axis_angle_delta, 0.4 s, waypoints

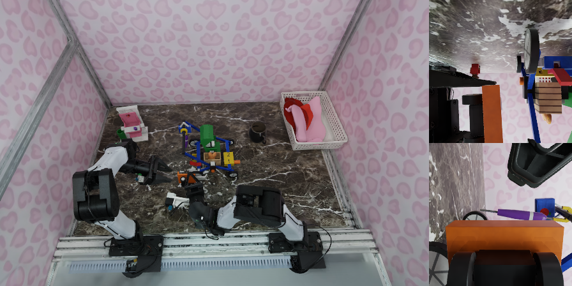R 227 100 114, 96 27 -6, 7 -3 100, 68. L 241 186 131, -3 -84 -54, 100 0 -5, 42. Camera -178 11 986, 55 -1 -83, -2 -100 0

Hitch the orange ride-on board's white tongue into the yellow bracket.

right position: 0.0 0.0 0.0; gripper: 2.7
left position: -0.3 -3.3 -1.4; rotation: -0.66 0.46 0.59 2.0; gripper: 4.4
